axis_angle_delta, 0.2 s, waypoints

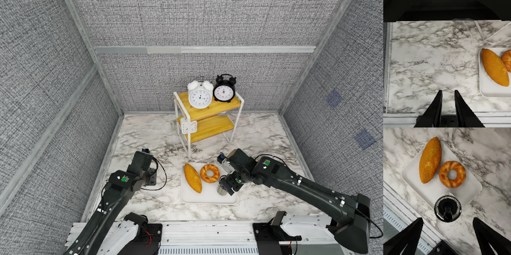R 180 -96 158, 27 26 -93, 70 -71 0, 89. L 199 264 165, 50 0 -87, 0 -100 0, 24. Camera -120 72 880, 64 0 -77, -1 -100 0

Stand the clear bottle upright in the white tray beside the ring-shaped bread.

right position: -0.4 -5.5 3.5; rotation: -0.76 0.64 0.12 3.3
left position: 0.0 0.0 0.0; rotation: -0.87 -0.37 -0.33 0.1; gripper: 2.5
